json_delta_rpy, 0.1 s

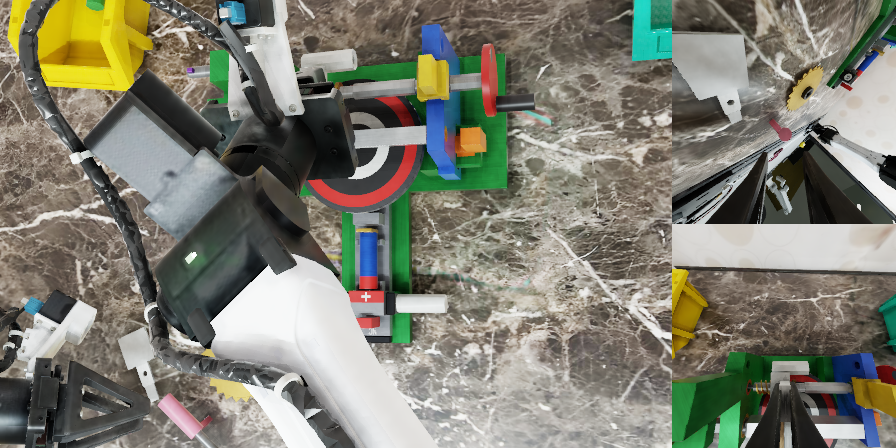R 449 24 133, 67 3 -74, 4 -100 0, 10. L 166 215 67, -6 -77 -64, 47 -59 66, 37. Camera 299 -189 692, 7 32 -95, 3 -95 -32

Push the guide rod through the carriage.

{"right": {"grip": 0.00}, "left": {"position": {"x": -0.8, "y": -4.2, "z": -4.2}, "rotation": {"roll": -1.0, "pitch": 0.2, "yaw": -0.2}}}
